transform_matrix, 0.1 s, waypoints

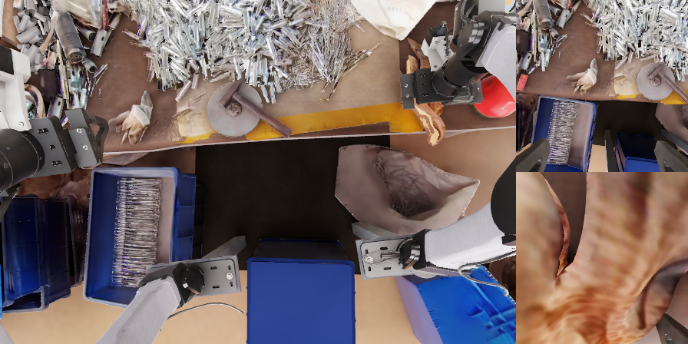R 311 -318 16, -4 2 -100, -7 -100 -2, 92. L 281 275 308, 47 -2 -88, -4 -100 0, 92. Camera 146 -23 699, 10 11 -99, -14 -98 -13
right matrix: 0.996 -0.075 -0.041 0.311 -0.074 -0.997 0.019 -0.318 -0.043 -0.016 -0.999 0.016; gripper: 0.092
left matrix: 0.885 -0.035 0.465 0.281 -0.029 -0.999 -0.020 0.275 0.466 0.004 -0.885 0.308; gripper: 0.092

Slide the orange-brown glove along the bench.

right matrix: 0.998 -0.055 -0.006 0.320 -0.055 -0.998 0.011 -0.322 -0.006 -0.011 -1.000 0.009
